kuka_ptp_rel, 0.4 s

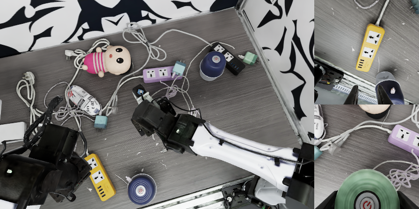R joints 46 99 67 -24 18 20, 339 -30 111, 59 18 -79, 34 -94 4, 79. L joints -29 79 74 -85 2 -62, 189 198 174, -3 -1 -100, 56 -83 -1, 28. Camera 147 -4 772, 30 -9 -95, -26 -96 1

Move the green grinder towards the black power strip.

R: PTP_REL {A1 2.26, A2 1.27, A3 2.86, A4 -10.40, A5 10.40, A6 17.35}
R: GRIP(38.9)
L: GRIP(27.8)
